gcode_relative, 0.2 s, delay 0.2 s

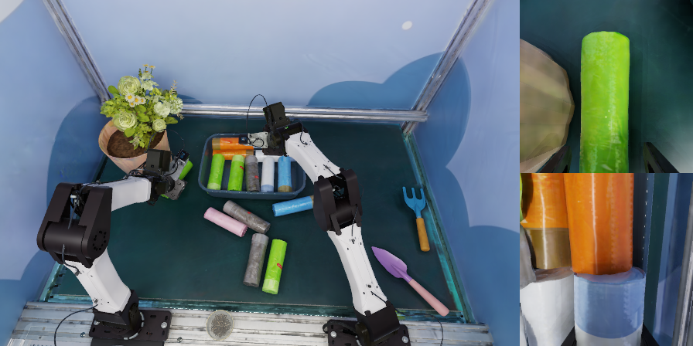R 584 -29 74, 56 26 -79, 82 1 58, 40. L 428 285 34, 58 9 -81, -35 -87 -34, 60. Camera -96 -42 870, 56 4 -82, 5 -100 -1

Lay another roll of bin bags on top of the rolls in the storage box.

T1 G91 G1 X-34.7 Y-24.5 Z23.9 A2.6 B5.3 C3.5 S61.9
T2 G91 G1 X-7.2 Y-3.2 Z18.4 A0.1 B-0.2 C0.3 S27.7
